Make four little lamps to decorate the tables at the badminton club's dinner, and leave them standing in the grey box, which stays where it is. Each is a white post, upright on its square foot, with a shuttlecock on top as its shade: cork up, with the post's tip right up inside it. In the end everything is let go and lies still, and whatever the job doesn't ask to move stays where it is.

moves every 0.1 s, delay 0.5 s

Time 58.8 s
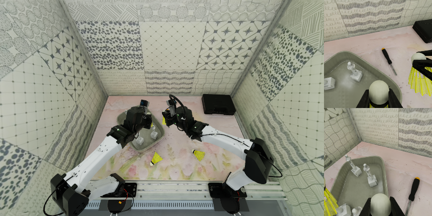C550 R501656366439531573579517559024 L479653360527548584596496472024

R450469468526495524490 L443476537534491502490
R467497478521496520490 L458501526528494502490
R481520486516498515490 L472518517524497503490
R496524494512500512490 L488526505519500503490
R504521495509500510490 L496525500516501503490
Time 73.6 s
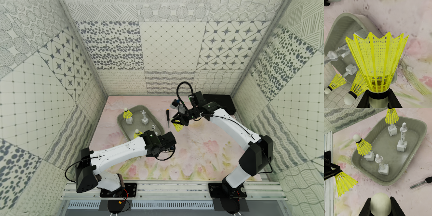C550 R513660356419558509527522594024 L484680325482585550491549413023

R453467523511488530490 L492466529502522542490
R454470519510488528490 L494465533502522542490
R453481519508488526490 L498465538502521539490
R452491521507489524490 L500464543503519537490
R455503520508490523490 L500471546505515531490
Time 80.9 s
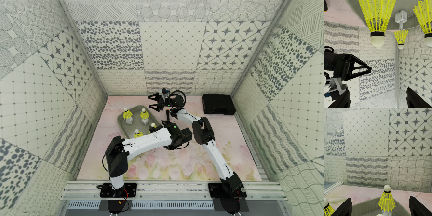C550 R477658390405475482481499598074 L490661348454538580413501450073

R499503501
R499503501
R499503501
R499503501
R499502501
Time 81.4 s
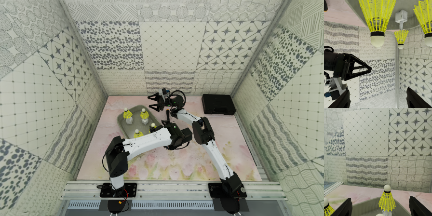C550 R477659390405475482481499598074 L490661348454538580413501450073

R499502501
R499502501
R499502501
R499502501
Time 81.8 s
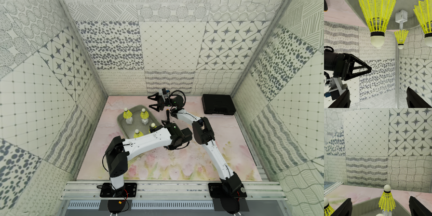C550 R477659390405475482481499598074 L490661348454538580413501450073

done
